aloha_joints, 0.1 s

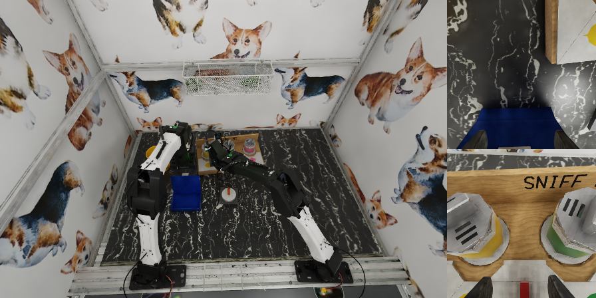R joints 47 139 118 -27 27 27, 499 75 87, 74 10 -66, 12 -99 -2, 47. L joints -12 119 108 -77 3 -11, 398 221 113, 1 -4 -100, 0 -100 4, 59. Camera -119 58 878, 64 -1 -77, -3 -100 -1
[-0.217, 2.072, 1.882, -1.352, 0.047, -0.189, 0.66, 0.828, 2.422, 2.065, -0.463, 0.466, 0.476, 0.52]

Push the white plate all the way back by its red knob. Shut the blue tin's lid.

[-0.222, 2.060, 1.853, -1.366, 0.016, -0.193, 0.66, 0.835, 2.439, 1.999, -0.401, 0.488, 0.490, 0.51]
